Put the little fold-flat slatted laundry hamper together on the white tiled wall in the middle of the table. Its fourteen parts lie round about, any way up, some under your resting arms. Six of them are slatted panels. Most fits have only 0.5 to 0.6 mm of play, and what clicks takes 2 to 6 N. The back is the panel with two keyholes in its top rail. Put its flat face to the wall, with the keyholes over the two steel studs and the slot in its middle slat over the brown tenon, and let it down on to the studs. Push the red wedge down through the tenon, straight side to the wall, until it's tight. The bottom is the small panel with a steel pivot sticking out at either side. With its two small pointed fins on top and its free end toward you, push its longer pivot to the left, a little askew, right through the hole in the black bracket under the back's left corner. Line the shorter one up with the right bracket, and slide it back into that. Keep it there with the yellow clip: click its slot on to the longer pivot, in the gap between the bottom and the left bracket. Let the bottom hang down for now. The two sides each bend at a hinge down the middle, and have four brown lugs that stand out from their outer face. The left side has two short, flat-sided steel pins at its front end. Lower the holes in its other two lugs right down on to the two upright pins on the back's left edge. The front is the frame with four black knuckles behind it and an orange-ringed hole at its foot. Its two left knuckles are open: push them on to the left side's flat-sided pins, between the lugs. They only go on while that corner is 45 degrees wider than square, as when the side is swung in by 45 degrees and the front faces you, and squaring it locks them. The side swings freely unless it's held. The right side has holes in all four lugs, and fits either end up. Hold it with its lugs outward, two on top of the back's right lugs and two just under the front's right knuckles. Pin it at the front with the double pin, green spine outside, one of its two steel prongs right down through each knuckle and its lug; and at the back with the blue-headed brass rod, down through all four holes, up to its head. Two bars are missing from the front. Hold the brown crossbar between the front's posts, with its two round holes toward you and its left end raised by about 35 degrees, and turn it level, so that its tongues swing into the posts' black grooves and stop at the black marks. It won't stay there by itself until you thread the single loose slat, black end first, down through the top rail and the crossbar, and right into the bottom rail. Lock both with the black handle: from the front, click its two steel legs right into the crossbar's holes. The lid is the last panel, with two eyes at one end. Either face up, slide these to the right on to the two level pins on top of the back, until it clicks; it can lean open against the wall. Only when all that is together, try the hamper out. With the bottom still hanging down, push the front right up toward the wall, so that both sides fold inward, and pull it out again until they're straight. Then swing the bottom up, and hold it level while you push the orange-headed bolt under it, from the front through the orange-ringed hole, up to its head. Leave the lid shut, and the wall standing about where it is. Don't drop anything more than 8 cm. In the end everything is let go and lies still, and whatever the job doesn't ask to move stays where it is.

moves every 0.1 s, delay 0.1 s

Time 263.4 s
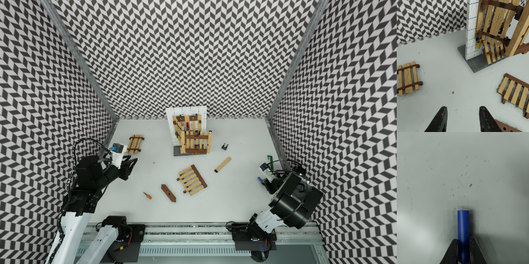C551 R589723340470585543583501556011 L428659342535545582592500461032

R487464492496502509490
R483451499500503511490
R480444506504506514490
R476443508505508517490
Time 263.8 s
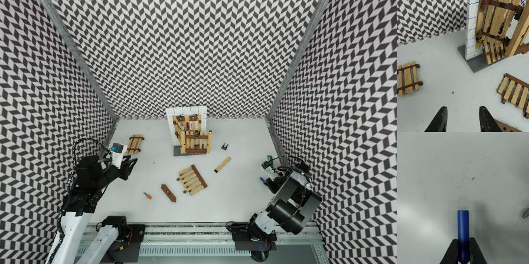C551 R590713338471588538584504554011 L428659342535545582592500461032

R469444508506509520490
R465443510507509522490
R461442511508507522490
R459441511508505523490
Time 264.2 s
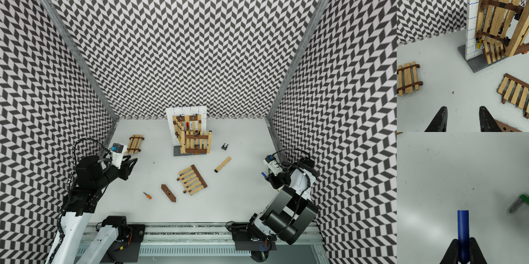C551 R586700339469585541588510547011 L428659342535545582592500461032

R457442510508504523490
R455443508508503523490
R454444506508502522490
R454444505508501521490
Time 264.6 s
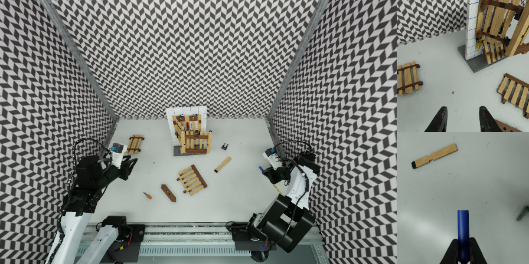C551 R578687340462581544588518544011 L428659342535545582592500461032

R454444504508499521490
R453445502508498520490
R453446500507497520490
R452447497507496520490
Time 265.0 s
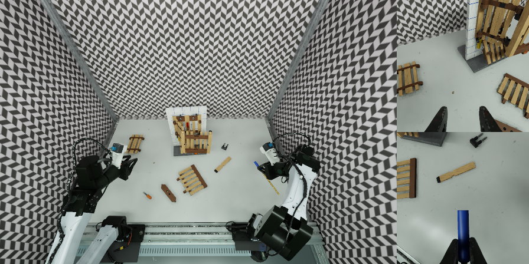C551 R569674339455577545586524545011 L428659342535545582592500461032

R451447495506495520490
R450448493506494520490
R450449490505493519490
R451449488505492519490
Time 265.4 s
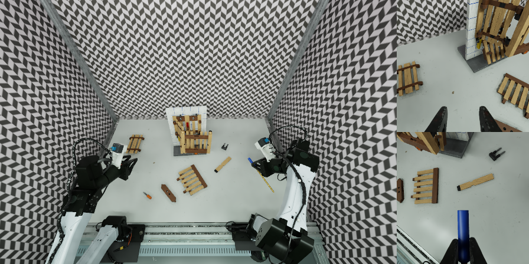C551 R558663337448573544582528550011 L428659342535545582592500461032

R451450485504491518490
R451451483503490518490
R451452480502489518490
R452452477502489517490
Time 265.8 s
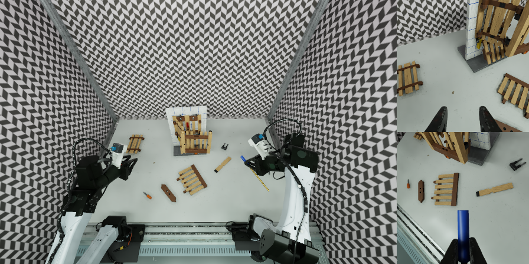C551 R548653333440570540575532558011 L428659342535545582592500461032

R453452477502488516490
R454452477503487515490
R454451479504486514490
R455452482504485513490
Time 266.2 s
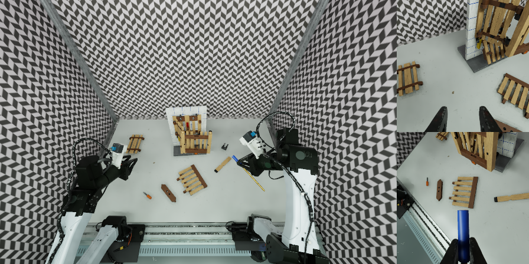C551 R537642328434567534567532567011 L428659342535545582592500461032

R456454485504484511490
R457458488503485508490
R459465491502486505490
R462471495501489503490
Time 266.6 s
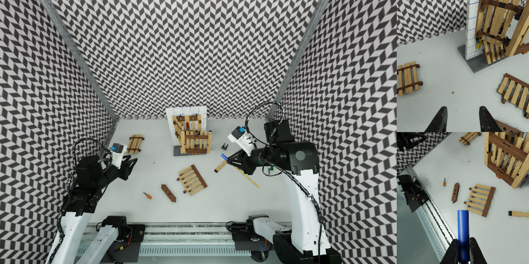C551 R524631323428565524553529580011 L428659342535545582592500461032

R468476499501492503490
R472482502500494503490
R476486503500496504490
R477487502500496504490
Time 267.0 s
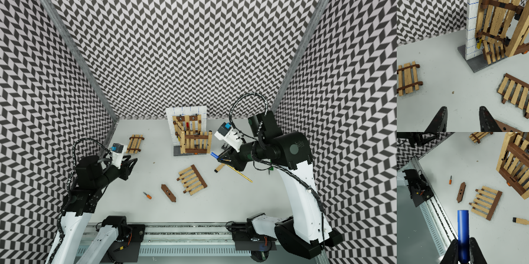C551 R517628324430569520549526583011 L428659342535545582592500461032

R479487501500496505490
R480485501501496506490
R481486500501496506490
R481486499501495507490
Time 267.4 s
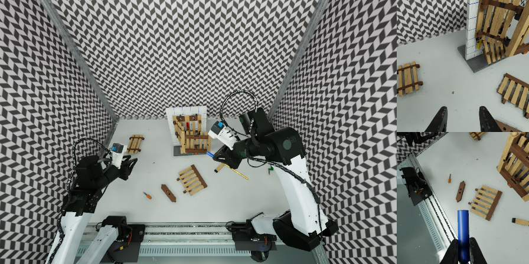C551 R514628325433572519549524584011 L428659342535545582592500461032

R480486499501494507490
R482486499500495507490
R484486498500495508490
R487487496500496508490
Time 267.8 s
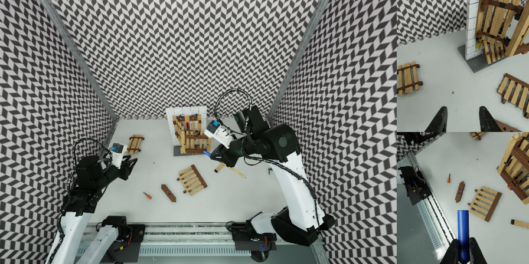C551 R512628326434573519549522584011 L428659342535545582592500461032

R488487494500496508490
R488487494500496509490
R488487494500495509490
R489487494500495509490
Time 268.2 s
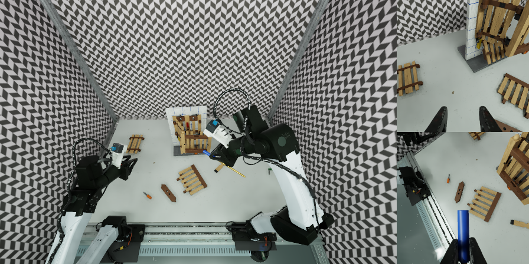C551 R511628326434572519549522584011 L428659342535545582592500461032

R490489494499496508490
R492491494499496506490
R495493495499497504490
R497496496500498502490
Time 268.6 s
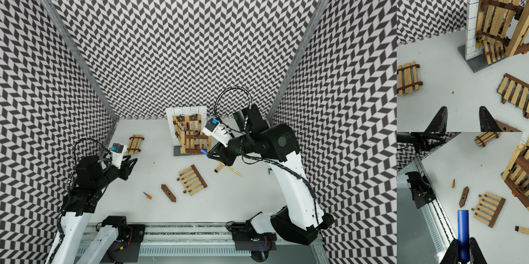C551 R509625325429568517545525586011 L428659342535545582592500461032

R499500498
R500502500
R501503501
R501503501
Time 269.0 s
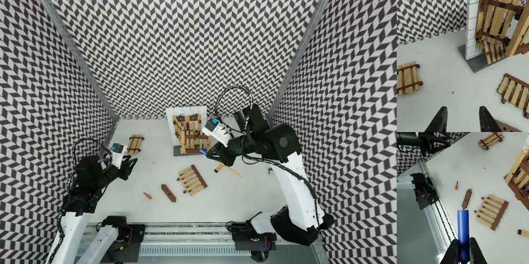C551 R509624325428567516543526586011 L428659342535545582592500461032

R501503501
R501503501
R501503501
R501502501
R501502500
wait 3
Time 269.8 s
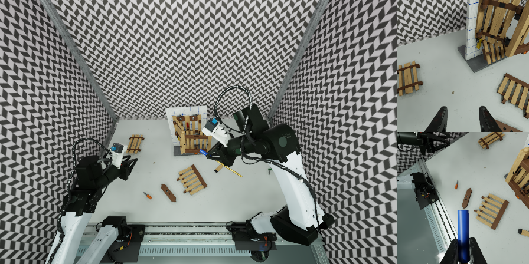C551 R509625325428568516544526586011 L428659342535545582592500461032

R487503505500499497490
R474507509499498493490
R475506510499498494490
R473511516499501492490
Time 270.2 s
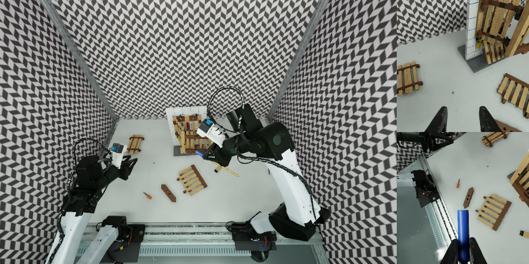C551 R502626325430571511540526588011 L428659342535545582592500461032

R474515517499503491490
R479509513501503493490
R477514514500503492490
R476518517500504491490
